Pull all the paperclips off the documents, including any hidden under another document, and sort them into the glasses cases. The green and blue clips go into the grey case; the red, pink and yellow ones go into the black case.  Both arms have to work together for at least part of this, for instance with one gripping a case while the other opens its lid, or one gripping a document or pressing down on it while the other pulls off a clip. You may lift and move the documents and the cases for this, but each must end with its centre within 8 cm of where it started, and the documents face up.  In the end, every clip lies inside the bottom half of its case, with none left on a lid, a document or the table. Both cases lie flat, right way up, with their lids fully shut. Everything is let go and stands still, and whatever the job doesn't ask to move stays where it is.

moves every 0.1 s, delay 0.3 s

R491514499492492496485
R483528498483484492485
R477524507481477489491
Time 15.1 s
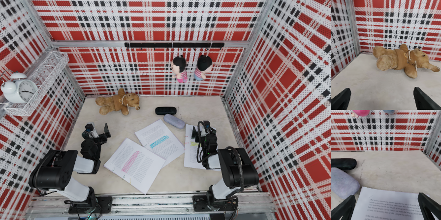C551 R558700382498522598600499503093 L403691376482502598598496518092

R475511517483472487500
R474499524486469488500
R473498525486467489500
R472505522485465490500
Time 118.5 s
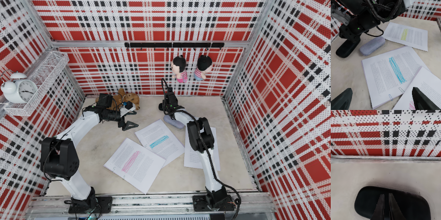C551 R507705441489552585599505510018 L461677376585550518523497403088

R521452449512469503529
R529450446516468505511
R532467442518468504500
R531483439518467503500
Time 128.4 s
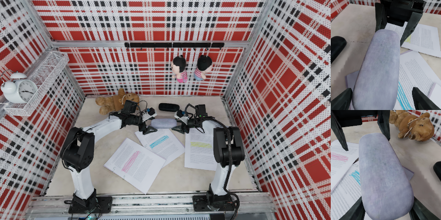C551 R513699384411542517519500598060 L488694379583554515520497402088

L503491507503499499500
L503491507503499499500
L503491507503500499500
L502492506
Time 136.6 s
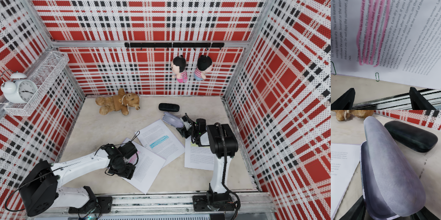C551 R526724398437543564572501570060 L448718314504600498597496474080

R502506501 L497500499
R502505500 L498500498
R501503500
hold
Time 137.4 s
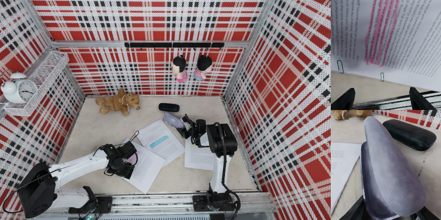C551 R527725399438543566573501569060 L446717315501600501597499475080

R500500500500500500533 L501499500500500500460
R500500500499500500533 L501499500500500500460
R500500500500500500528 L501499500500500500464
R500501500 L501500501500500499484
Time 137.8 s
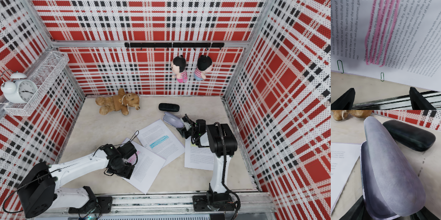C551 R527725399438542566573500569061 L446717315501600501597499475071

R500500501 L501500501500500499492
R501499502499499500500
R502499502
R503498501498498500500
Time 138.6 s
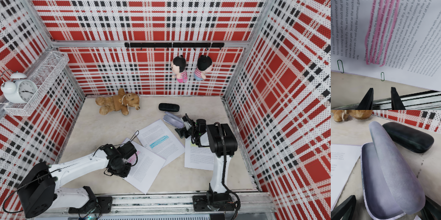C551 R527724399437542566573500569091 L446717315501600501597499475026

R528481470488505499500
R527482465483510499500
R509485455477514497500
R495488450473518496500
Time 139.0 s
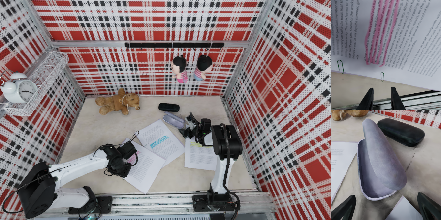C551 R535722397439545565574504567091 L446717315501600501597499474026

R480495442472522494500
R468501436472523492500
R467505435476526490500
R471504438481528489500
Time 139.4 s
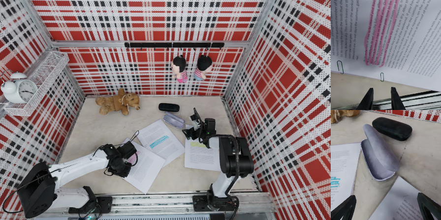C551 R537712386449556565582511556091 L446717315502600501597499474026

R473502442489530489500
R475500445496530490500
R475499445504529491500
R476497447510527493500
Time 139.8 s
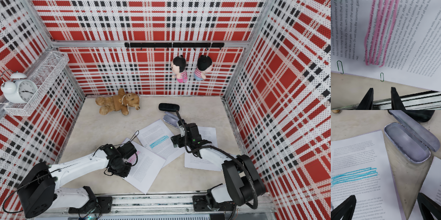C551 R518708367461570560590513542091 L446717315502600501597499474026

R472493449517524497500
R468491453521521500500
R465494454523515501500
R463494454525509503500
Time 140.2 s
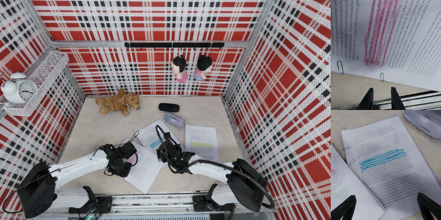C551 R501708346474570566595507530091 L446717315502600501597499474026

R474496464521506502500
R484496475517504501500
R496490493513505501500
R503488502510505500500
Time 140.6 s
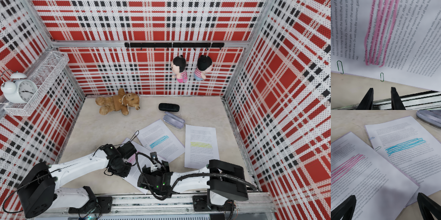C551 R485712326476559577596503528091 L446717315502600501597499474026

R506489506507505499500
R505491504506503498500
R504492503505502497500
R505493503505502496500
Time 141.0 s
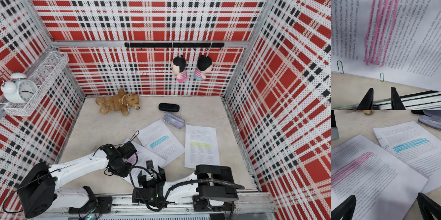C551 R481712321476551583597503526091 L446717315502600501597499474026

R504494502504501497500
R503497501503501497500
R503500500
hold
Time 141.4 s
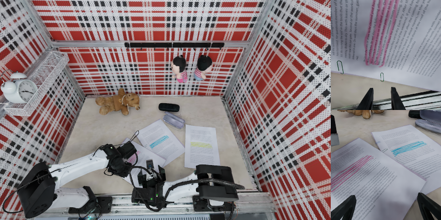C551 R481710322478549585597503524091 L446717315502600501597499474026

hold
hold
hold
hold
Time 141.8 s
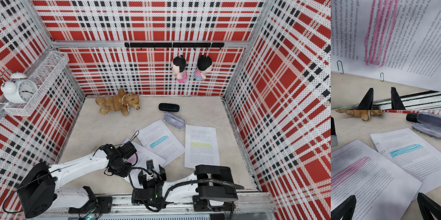C551 R482710322479547586597500523091 L446717315502600501597499474026

R489501504499497504487 L502502501501499499500
R479501509500495507487 L503505503502498498500
R480512521500496506493 L502510501502497498500
R487524531499497503500 L500514499502496499500
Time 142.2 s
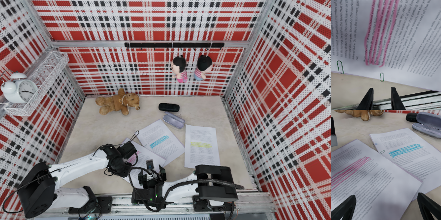C551 R482710322479547586597500524089 L446717315502600501597499474026

R496534535499499499500 L499517497501496499500
R498534532499499499500 L499517497501496499500
R495527521 L501516499501497499500
R495522514499497502500 L502514500
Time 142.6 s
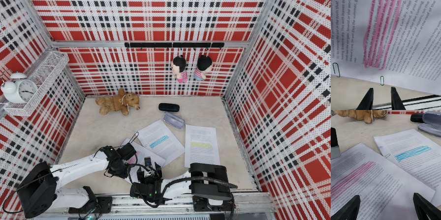C551 R478713328477545586597503524079 L446721315502600502597498476026

R496519507498497501500 L502513501
R498519505498498501500 L501513500500498501500
R501518502498498500500 L500511500
R502515501498498499500 L500509500498499502500
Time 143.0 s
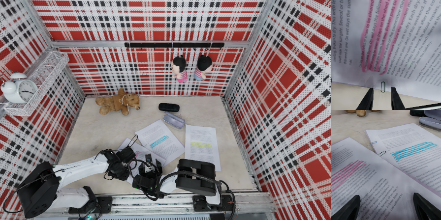C551 R478722335480546587597501522079 L445725313503600502597498478026

R503514500497497498500 L500506500
R504514499496497498500 L499505499
R504514499496497498500 L500505499
R504514499496497498500 L499505500
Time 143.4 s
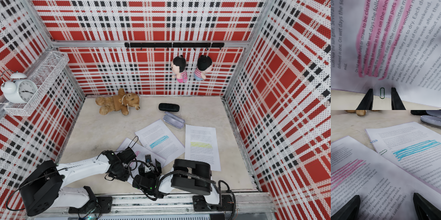C551 R478725336480544588598501522079 L445727313503600502597498478026

R504514499496497498500 L499505500
R505514499495497498500 L499505500
R505514498495498498500 L500505499
R505513499495498498500 L500504499
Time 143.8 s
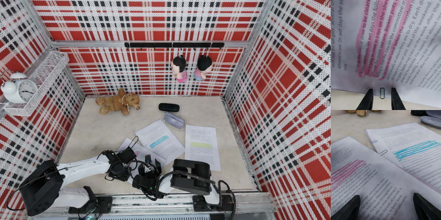C551 R477725336479543588597501522079 L445727313502600502597498478026

R505513498495498497500 L499504499
R505513498495498497500 L499504500
R505513498495498497500 L499504500
R504513498495498497500 L500504499
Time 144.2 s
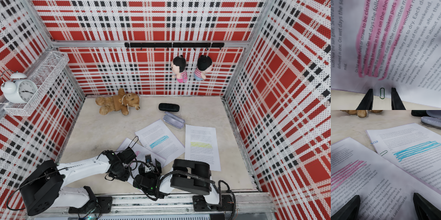C551 R477724336478543588597502523079 L445727313502600502598498478026

R505513498495498497500 L500504499
R503514497495498497500 L499504499499499501495
R502514497495498497500 L499504500499499501495
R501515496495498496500 L499504500499499501495
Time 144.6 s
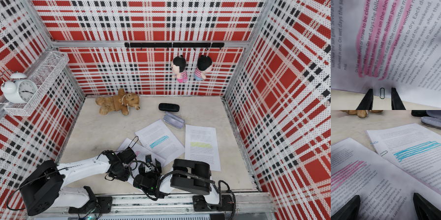C551 R477724337478543588597502523079 L445727313502600502598498478026

R500515496495499496500 L499504499499499501495
R500515496495499497500 L499503498499499501495
R500515496495498497500 L498503498499499502495
R500514495495498498500 L497502497498499502495
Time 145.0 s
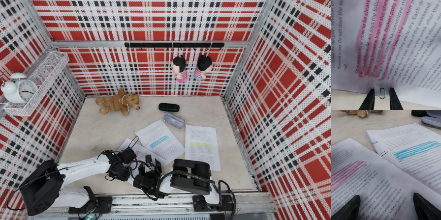C551 R477724337478542588597502523079 L445727313502600502598498478021

R500514495494498498500 L496500496498500502495
R501515495494498497500 L496497496498500502495
R501515495494498497500 L496494495498500502495
R500514495494498498500 L496492493496500502495
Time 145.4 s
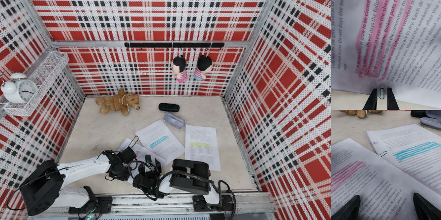C551 R477725337479542588597502522079 L445727313502600502598498478014

R500514495494498498500 L497490491495500502495
R500514495495498498500 L496491489494500503495
R500514495495497498500 L495493486493499504495
R500514495495497497500 L495495484493499504495
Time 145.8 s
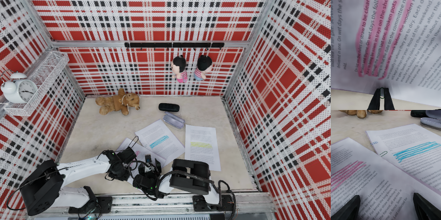C551 R477725337479542588598502522079 L445727313502600501598498478007

R501515495495497496500 L494496482493499504509
R502515495494497496500 L493497480494499504500
R502515495494497496500 L491497478494498504500
R502515495494497496500 L488497476494499504500
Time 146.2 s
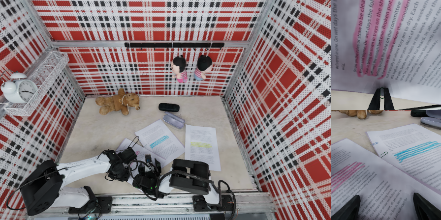C551 R477724337479542588598503522079 L446726311501600499598499478007

R502515495495497496500 L485497474494499504500
R502515495495498496500 L487495478495499503500
R502514495495498496500 L492493484497499502500
R502514495495498496500 L495493490
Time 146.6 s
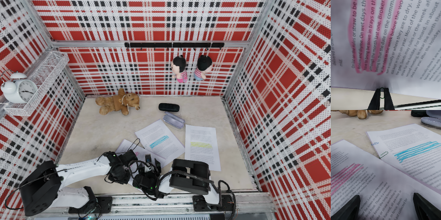C551 R477724337479542588597503522079 L445726307500600496597499478007

R502514495495498496500 L496493493499499501500
R502514495495498496500 L496495495
R502514495495498496500 L497495496
R502514495495498496500 L497496497
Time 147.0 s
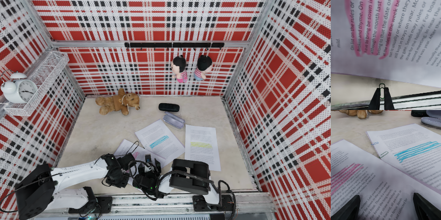C551 R477725337479542588597503522079 L444725303499600494597500477007

R502514495495498497500 L497496497
R502514495495498497500 L497497497
R502514495495498497500 L497497497
R502514495495498497500 L498497498
R502514495495498497500 L498498499
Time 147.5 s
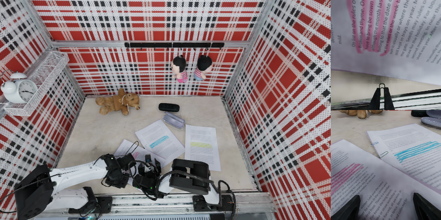C551 R477725337479542588597503522079 L443725303499600494597500477007

R502514495495498497500
R502514495495498497500
R502514495495498497500
R502514495495498497500 L502499501
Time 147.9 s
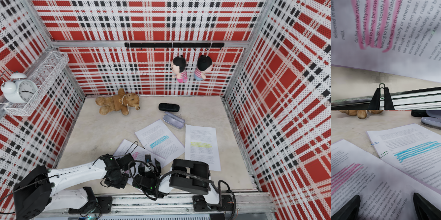C551 R477725337479542588597503522079 L443724302498600493598500478007

R502514495495498497500 L502499501
R502514495495498497500 L502499501
R502514495495498497500 L502499501
R502514495495498497500 L502499501
R502514495495498497500 L502499501
R498502498498500501500 L502499501501500499490
R495490502502502505500
R489475505504503509500 L500500500
R483461508506504514500 L499500500500500501495
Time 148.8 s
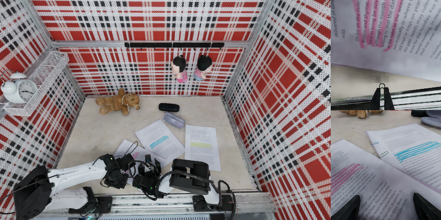C551 R477725337479542588597503522079 L442724302498600493598501478007

R485458507506505513500 L495499497499501502495
R489455505506506512500 L492497495498501504495
R503461495504507505500 L497488501499503502495
R515467485503507499500 L503479507501505500495
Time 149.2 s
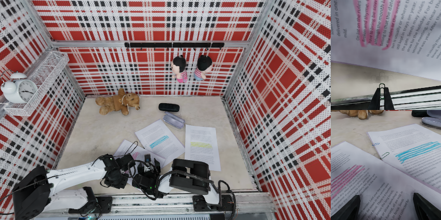C551 R475724337478542588597504522079 L443724302498600493598500478007

R523467472502505496500 L519467526507507494495
R525465460502502496500 L530460539511509491495
R525461460503501498500 L540459556515509489495
R526461464504501500500 L545462566518510489495
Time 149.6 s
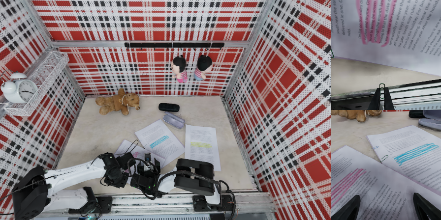C551 R477720335481544588598504519079 L444719303499600494597499476007

R526468476506502501500 L547470572520510490495
R523473485507502502500 L550474576522510490495
R517477495508503503500 L553476581524510489495
R509477501508503504500 L556476585526509489495
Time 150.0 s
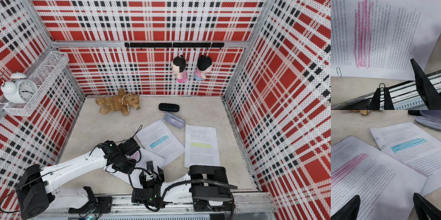C551 R482715321479549585597501523079 L458705319513599508595490469007

R503476503508502505500 L557479587527508489495
R500475503508502506500 L558480588529508489495
R500475503508502506500 L558483589530507490495
R499475503508501506500 L558485590531506490495
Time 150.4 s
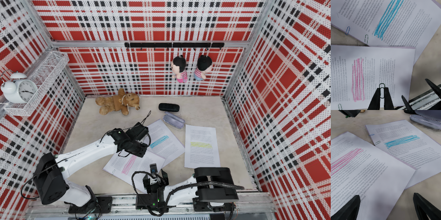C551 R487714318481550584597499523079 L474697341525594525590486459007

R498477503508501505500 L558489590531505491495
R499484503506501503500 L557493589531504491495
R500492502505501501500 L552503582528502493495
R500496501 L547510575525501494495
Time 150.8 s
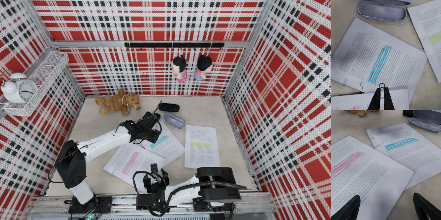C551 R487711318480548586597501522079 L491694364536583543586489450007

R499498500 L535514560520500495495
L526514549516500496495
L516511537512499496495
L512510531510499497495
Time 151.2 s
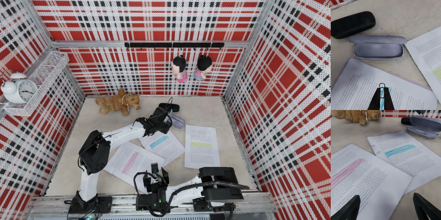C551 R487708319480543588598502522079 L507700385542571557583495445007

L509514528509499497495
L509520527507499498495
L508524526506499499495
L508525526506499499495
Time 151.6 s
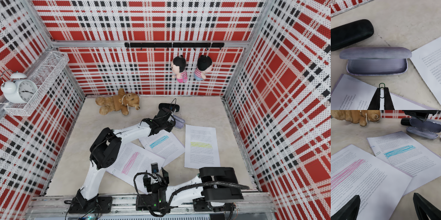C551 R487708319480542588598502521079 L512706393543567560583497444007

L507522524505499499495
L506519523505499499495
L505513520506499499495
L504509518506499498495
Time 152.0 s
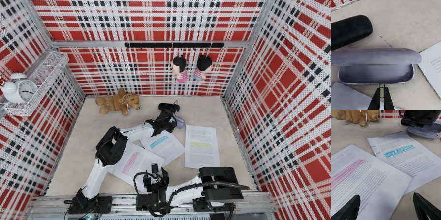C551 R487708319480542588598502521079 L514714397543567561583498444007

L502505515506499498495
L502503514505499498495
L501502514505499498495
L500502513505499499495
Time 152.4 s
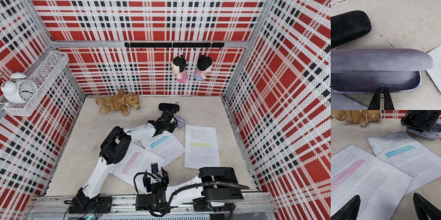C551 R487708319480542588598503521079 L515718399543567561583498444007

L500503513505499499495
L500504512505499499495
L499503511504499499495
L499501508503499499495
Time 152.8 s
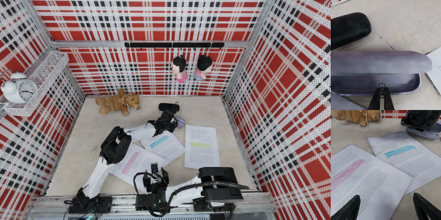C551 R487708319480542588598502521079 L516718400543566561583498444007

L500497505
L501496502
L501498500
hold
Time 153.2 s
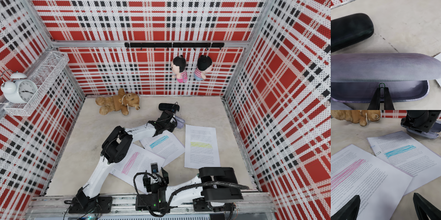C551 R487708319480542588598502521079 L515720402543564563583499445007

hold
hold
R487499498498496499500 L501500499500500501520
R473499495497491498500 L501500499500500501520
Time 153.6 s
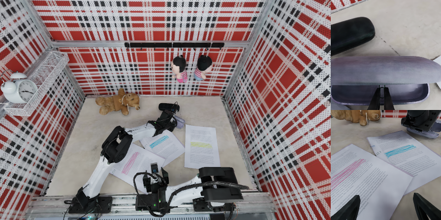C551 R487708319480543588598502521079 L516719403543563564583499445007

R458499494497489498500 L501499499500500500516
R448501494497488499500 L501499499
R454503496498490499500 L500496499
R465505497498492499500 L501493499500500499500
R481503500499495499500 L499489495
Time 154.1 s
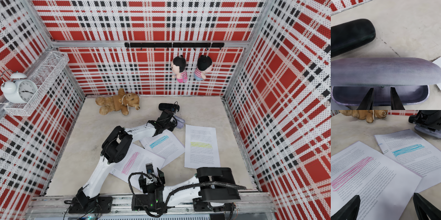C551 R479708317475545585596501528079 L516718403543563565584499445025

R489501501500497500500 L496486492
R494499502 L493480488499500501500
R496498502 L490474485
R496498502 L488462482499500501500
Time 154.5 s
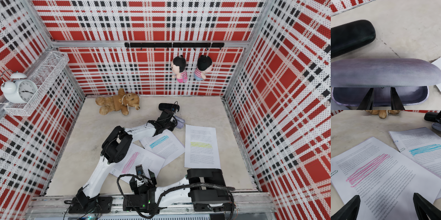C551 R470710315470548582594500535079 L516718403543563565584499445025

R497498502 L486455481499500501500
R497499502 L485454479498500501500
R498499501 L484457477496499502500
L473470468493498505500
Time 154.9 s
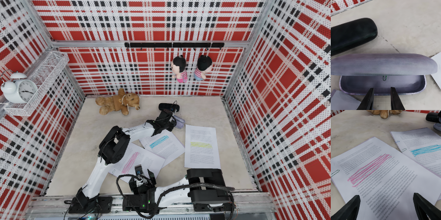C551 R469710315469548582593500536079 L513714401542564564584500445025

L463482459489498507500
L447497445485496510500
L437504437483495512500
L430511432481495513500
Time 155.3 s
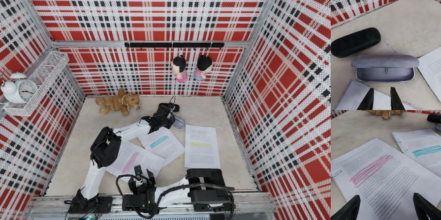C551 R468710315468547582593501536079 L509702396540566563584501446025

L427513431480494512500
L427515430480494512500
L425517430479494511500
L425519430478494511500
